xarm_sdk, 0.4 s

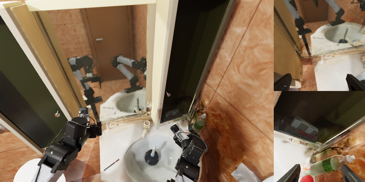R 270 -331 241, 94 -19 -27, 7 -69 72, 69. L 280 176 316, 84 1 -54, 0 -100 -1, 92. Camera -69 -60 895, 71 -1 -71, -3 -100 -1
right.set_servo_cartesian([269.9, -331.1, 240.7, 110.8, -39.7, 65.2])
right.set_gripper_position(634)
left.set_servo_cartesian([279.6, 175.8, 316.4, -178.5, -57.0, -1.1])
left.set_gripper_position(850)

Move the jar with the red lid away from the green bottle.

right.set_servo_cartesian([259.1, -361.7, 196.6, 119.8, -52.1, 52.2])
right.set_gripper_position(697)
left.set_servo_cartesian([279.5, 175.9, 316.7, -178.5, -57.0, -1.1])
